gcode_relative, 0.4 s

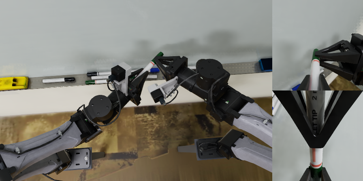R 281 -64 245, 68 67 -28, 20 20 96, 17. L 245 -12 243, 70 -72 -2, -69 -67 26, 16. Camera 16 21 811, 29 -1 -96, -7 -100 -1

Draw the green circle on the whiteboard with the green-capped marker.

T1 G91 G1 X-1.0 Y1.1 Z-0.2 A0.1 B0.0 C0.2 S0.0
T2 G91 G1 X-1.0 Y-1.1 Z0.1 A0.0 B0.0 C0.0 S0.0
